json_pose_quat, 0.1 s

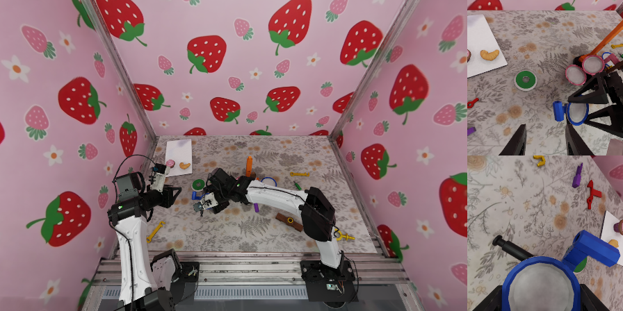R 248 175 125, 16 60 -79, 77 42 47, 69. L 245 293 236, 67 -42 -61, -36 -90 23, 39. Camera -118 62 886, 63 0 -78, -1 -100 -1
{"right": {"position": [0.248, 0.175, 0.125], "rotation": [0.071, -0.434, -0.840, -0.319], "gripper": 0.069}, "left": {"position": [0.245, 0.293, 0.236], "rotation": [0.184, 0.889, -0.122, 0.402], "gripper": 0.039}}

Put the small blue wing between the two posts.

{"right": {"position": [0.248, 0.170, 0.165], "rotation": [0.019, -0.410, -0.847, -0.339], "gripper": 0.028}, "left": {"position": [0.239, 0.272, 0.234], "rotation": [0.261, 0.835, -0.081, 0.478]}}
